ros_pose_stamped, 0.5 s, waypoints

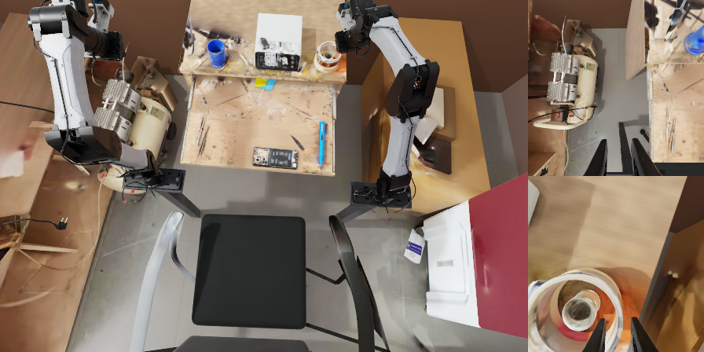R 498 -233 151, 40 14 -91, 34 -94 1, 24. L 277 446 318, 47 1 -88, 0 -100 -1, 23. Camera -267 4 985, 30 1 -95, 7 -100 1
right_pose: {position: {x: 0.4985, y: -0.2332, z: 0.1511}, orientation: {x: -0.962, y: -0.169, z: -0.213, w: 0.034}}
right_gripper: {position: 0.0242}
left_pose: {position: {x: 0.2770, y: 0.4456, z: 0.3178}, orientation: {x: -0.970, y: -0.001, z: -0.242, w: 0.005}}
left_gripper: {position: 0.0229}

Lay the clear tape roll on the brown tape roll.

right_pose: {position: {x: 0.4774, y: -0.2408, z: 0.2207}, orientation: {x: -0.951, y: -0.167, z: -0.256, w: 0.040}}
right_gripper: {position: 0.0240}
left_pose: {position: {x: 0.2769, y: 0.4453, z: 0.3178}, orientation: {x: -0.970, y: -0.001, z: -0.242, w: 0.005}}
left_gripper: {position: 0.0236}
